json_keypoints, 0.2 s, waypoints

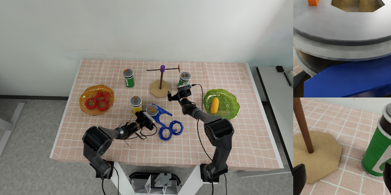R 487 -128 101, 84 20 -50, 28 -96 9, 98. L 303 33 90, 62 -65 -44, -72 -70 1, 67. Camera -91 41 1034, 49 3 -87, 3 -100 -1
{"right": {"points": [386.3, -151.6, 161.6, 470.7, -71.5, 95.8, 503.6, -184.2, 106.3]}, "left": {"points": [228.4, 111.1, 142.7, 271.7, 2.9, 90.7, 334.0, 63.3, 89.4]}}

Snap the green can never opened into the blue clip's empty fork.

{"right": {"points": [414.6, -187.3, 132.1, 523.3, -122.0, 89.6, 530.9, -239.8, 92.1]}, "left": {"points": [255.0, 88.0, 158.9, 302.6, -14.7, 113.0, 338.6, 13.5, 110.2]}}
